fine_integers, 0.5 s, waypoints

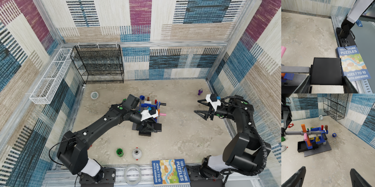R 299 -282 250, 49 83 -28, 86 -51 0, 73. L 201 -19 219, -23 -83 -50, -97 14 21, 51. Camera -112 48 915, 62 0 -79, -3 -100 -2
29916,-28210,25013,-18486,-10538,-13814,7295,20140,-1920,21941,15091,-15466,6228,5120

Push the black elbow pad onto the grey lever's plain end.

29913,-28208,25020,-18482,-10533,-13818,7340,20085,-2103,22221,15153,-15506,6174,1048
